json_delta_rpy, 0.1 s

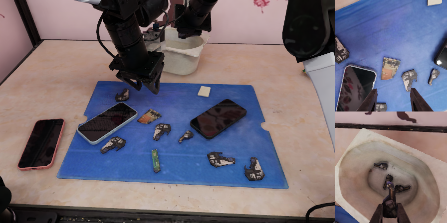R 535 -26 136, 57 25 -78, 17 -97 -18, 17. L 300 66 107, 21 -17 -96, -40 -91 8, 41. Camera -154 -1 445, 74 3 -68, 4 -100 0

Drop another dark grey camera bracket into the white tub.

{"right": {"position": {"x": 0.7, "y": 0.5, "z": -0.7}, "grip": 0.38}, "left": {"position": {"x": -7.9, "y": -11.1, "z": -6.4}, "rotation": {"roll": 1.0, "pitch": 1.1, "yaw": -2.3}, "grip": 0.46}}
